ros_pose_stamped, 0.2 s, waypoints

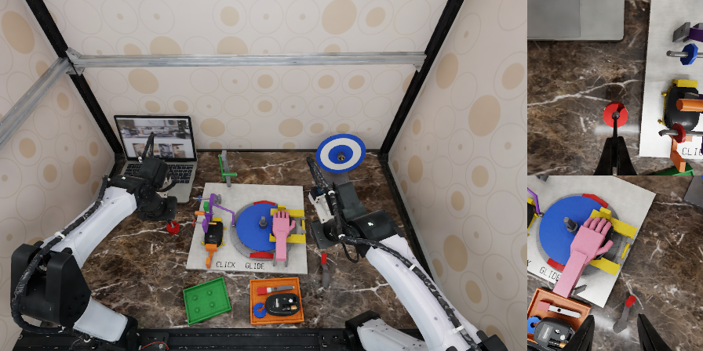R 242 -211 201, 46 19 -87, 37 -93 0, 42. L 333 243 141, 30 1 -95, -2 -100 -1, 4. Camera -135 -54 879, 65 0 -76, -1 -100 0
right_pose: {position: {x: 0.2424, y: -0.2108, z: 0.2010}, orientation: {x: -0.949, y: -0.183, z: -0.252, w: 0.049}}
right_gripper: {position: 0.0418}
left_pose: {position: {x: 0.3328, y: 0.2430, z: 0.1409}, orientation: {x: -0.988, y: 0.010, z: -0.153, w: 0.005}}
left_gripper: {position: 0.0038}

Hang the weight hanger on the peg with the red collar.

right_pose: {position: {x: 0.2423, y: -0.2108, z: 0.2011}, orientation: {x: -0.949, y: -0.183, z: -0.252, w: 0.049}}
left_pose: {position: {x: 0.3290, y: 0.2239, z: 0.1387}, orientation: {x: -0.988, y: 0.018, z: -0.154, w: -0.005}}
left_gripper: {position: 0.0000}
